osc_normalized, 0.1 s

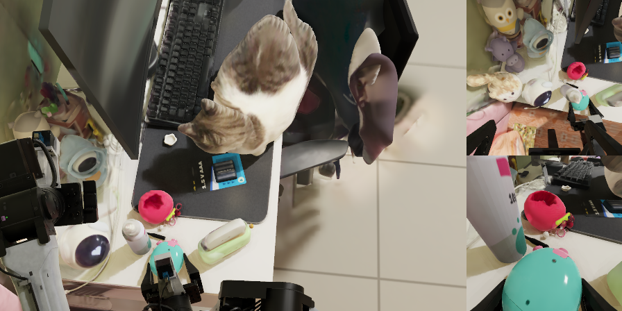R 229 128 14, 94 15 -32, 16 -99 1, 74. L 274 275 306, 44 0 -90, -2 -100 -1, 95. Camera -115 27 1219, 43 -5 -90, -11 -99 0

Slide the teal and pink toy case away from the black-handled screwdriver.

[-0.018, -0.007, 0.013, 0.008, -0.001, 0.025, -0.48, 0.018, -0.046, -0.027, 0.005, 0.017, 0.063, -0.90]
